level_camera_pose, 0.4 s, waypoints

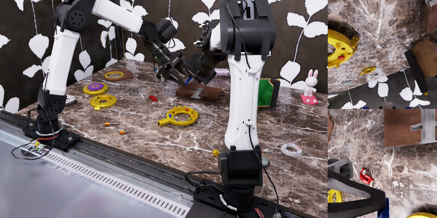R 88 401 958, -37 69 62, 70 65 -30, 23. L 73 407 972, 68 67 -30, 62 -31 73, 43. Camera 527, -1 48 88, 100 1 0
R522600489463569562570565470023 L518602493568567470562469573043

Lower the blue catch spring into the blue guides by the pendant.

R522600489463569562570565470000 L518602493568567470562469573033
